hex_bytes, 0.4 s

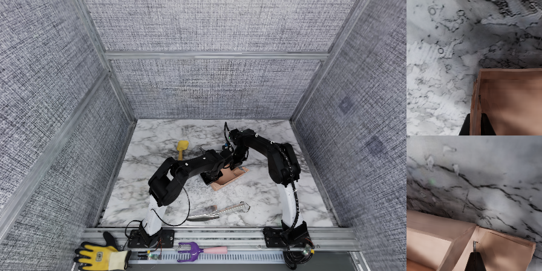R 163 866 470, -23 95 -22, 81 31 49, 0. L 34 857 394, -8 99 10, 86 2 50, 9. Camera 881, 0 77 64, 100 0 0

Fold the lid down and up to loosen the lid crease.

8028205AE81881C834FFF80D8108027ED7FD7FBE8C
